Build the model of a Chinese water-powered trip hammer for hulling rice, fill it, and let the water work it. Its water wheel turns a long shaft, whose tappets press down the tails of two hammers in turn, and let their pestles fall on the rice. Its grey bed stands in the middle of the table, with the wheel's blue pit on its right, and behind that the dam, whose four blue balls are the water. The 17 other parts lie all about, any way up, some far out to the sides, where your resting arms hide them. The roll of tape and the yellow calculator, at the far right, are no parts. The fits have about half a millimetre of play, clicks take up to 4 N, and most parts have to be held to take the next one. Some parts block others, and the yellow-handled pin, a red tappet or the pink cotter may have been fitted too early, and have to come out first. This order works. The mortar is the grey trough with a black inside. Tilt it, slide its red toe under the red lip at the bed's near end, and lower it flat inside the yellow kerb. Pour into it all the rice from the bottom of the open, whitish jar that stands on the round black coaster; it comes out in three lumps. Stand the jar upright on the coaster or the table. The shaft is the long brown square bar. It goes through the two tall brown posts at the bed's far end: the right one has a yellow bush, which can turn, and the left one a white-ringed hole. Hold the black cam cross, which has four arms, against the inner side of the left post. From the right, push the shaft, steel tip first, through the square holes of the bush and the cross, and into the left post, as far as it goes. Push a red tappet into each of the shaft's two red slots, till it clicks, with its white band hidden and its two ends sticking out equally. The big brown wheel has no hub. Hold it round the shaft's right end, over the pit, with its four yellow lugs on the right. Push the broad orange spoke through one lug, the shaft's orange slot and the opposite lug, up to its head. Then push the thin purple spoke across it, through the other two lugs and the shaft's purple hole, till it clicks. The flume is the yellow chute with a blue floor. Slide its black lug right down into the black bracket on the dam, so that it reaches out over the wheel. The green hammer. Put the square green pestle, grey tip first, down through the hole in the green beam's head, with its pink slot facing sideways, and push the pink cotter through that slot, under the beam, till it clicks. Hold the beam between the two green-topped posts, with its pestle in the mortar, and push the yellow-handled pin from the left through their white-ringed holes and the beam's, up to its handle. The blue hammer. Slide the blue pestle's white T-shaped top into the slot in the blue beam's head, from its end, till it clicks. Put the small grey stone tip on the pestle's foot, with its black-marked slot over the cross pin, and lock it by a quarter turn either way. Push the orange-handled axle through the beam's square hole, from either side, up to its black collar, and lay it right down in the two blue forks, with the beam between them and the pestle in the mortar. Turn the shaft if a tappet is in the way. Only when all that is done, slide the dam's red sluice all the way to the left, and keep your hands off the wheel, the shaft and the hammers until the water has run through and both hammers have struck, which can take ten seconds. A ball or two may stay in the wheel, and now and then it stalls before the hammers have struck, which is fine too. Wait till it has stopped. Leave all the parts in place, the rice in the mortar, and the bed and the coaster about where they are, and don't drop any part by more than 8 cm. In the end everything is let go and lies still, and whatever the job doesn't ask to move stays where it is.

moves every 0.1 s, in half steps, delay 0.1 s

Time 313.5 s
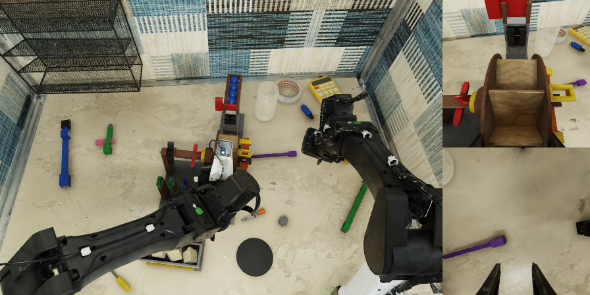C561 R563690353492592538595518475034 L501671330510557582599501488059

R477464515531432507500
R475466514531432509500
R474472512529432509500
R475480510527432508500
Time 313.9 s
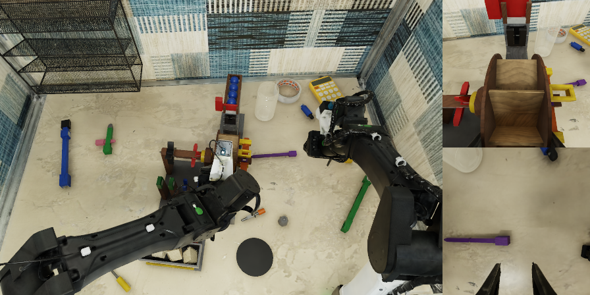C561 R563689355479589542598521503034 L501671330510557582599501488059

R474488507525432507500
R476490508524432509500
R477482511526432510500
R476476513528432510500
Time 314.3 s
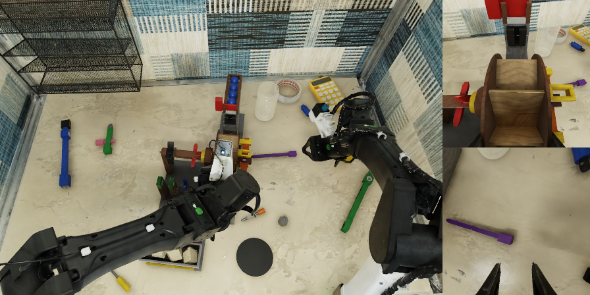C561 R562691355466586539592522531034 L501671330510557582599501488059

R476476508526432510500
R473480503524432511500
R475482499524432511500
R476482495521434512500
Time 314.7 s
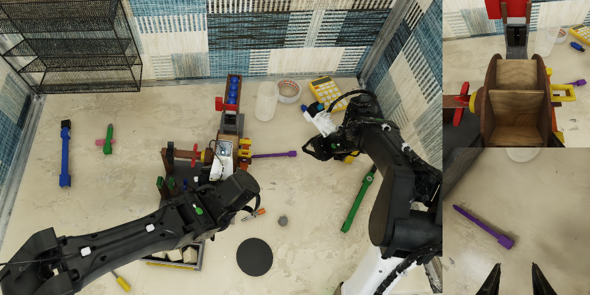C561 R561692357455583534579519558034 L501671330510557582599501488059

R476482491521434512500
R476482491520434514500
R474482488520434516500
R475484487518436515500
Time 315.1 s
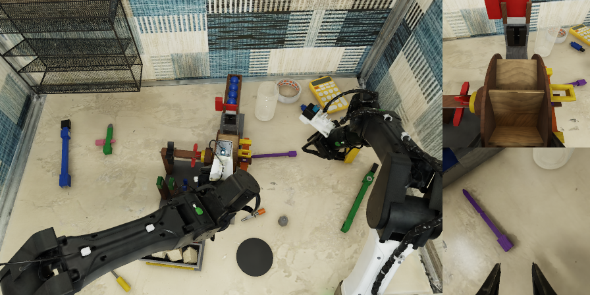C561 R561693359446580526559514580034 L501671330510557582599501488059

R477482483517438517500
R477482481515438516500
R478480479515438518500
R476480478513438518500
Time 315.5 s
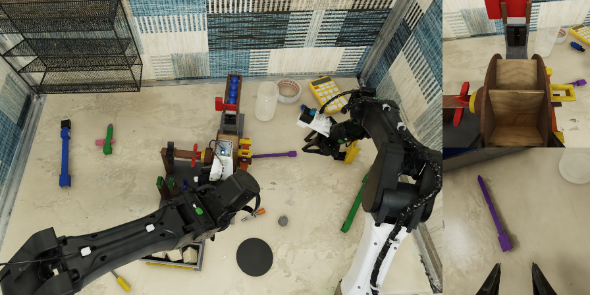C561 R561695360440579514533508594034 L501671330510557582599501488059

R473480475513440518500
R475480476510446519500
R475480476508452518500
R477476476505468517500
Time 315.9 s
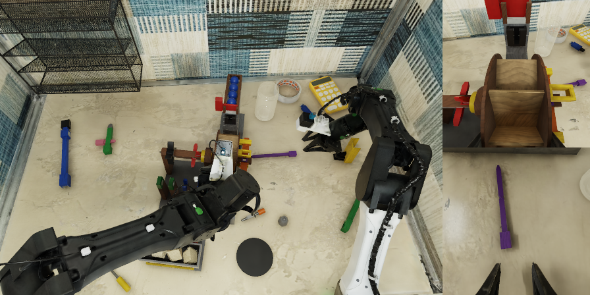C561 R561697361437577503506502600034 L501671330510557582599501488059

R477474475500480517500
R479472475497490514500
R481474482497494514500
R482476485497496514500
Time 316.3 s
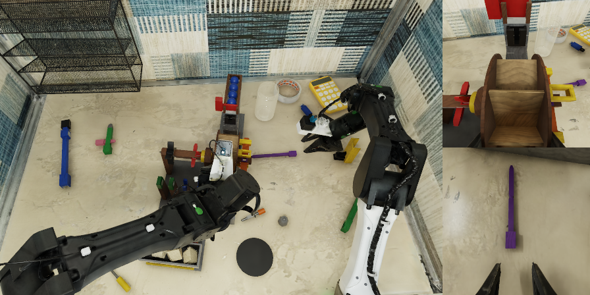C561 R561697360436576498496500600034 L501671330510557582599501488059

R481476487497498514500
R485478490498500512500
R488484493498500510500
R491488497
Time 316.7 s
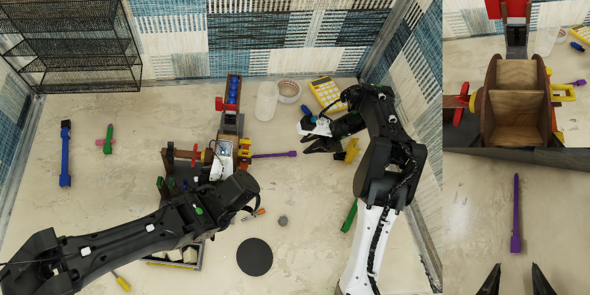C561 R559695358433574496495501600034 L501671330510557582599501488059

R496492500
R499494502
hold
hold
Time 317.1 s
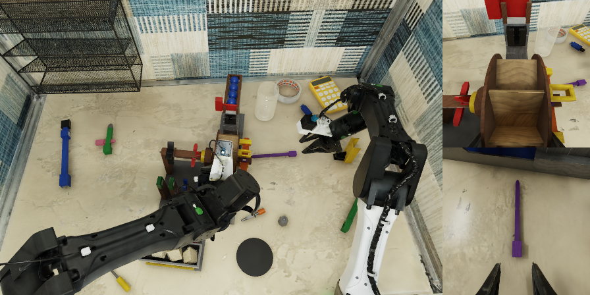C561 R558694358431572495495501600034 L501671330510557582599501488059

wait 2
R495518507503500497500
R492534510506500496500
R491538512506500496500
R489540507
R489536507
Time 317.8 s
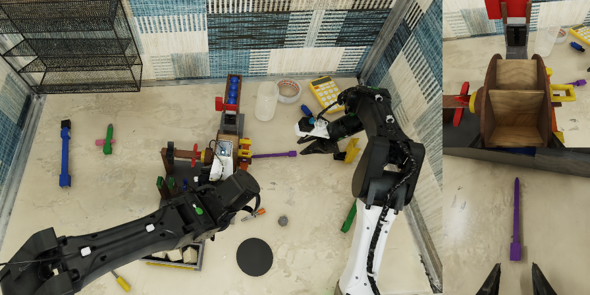C561 R557697358431572496494499600034 L501671330510557582599501488059

R490536503
R490530503
R493520506
R495518502
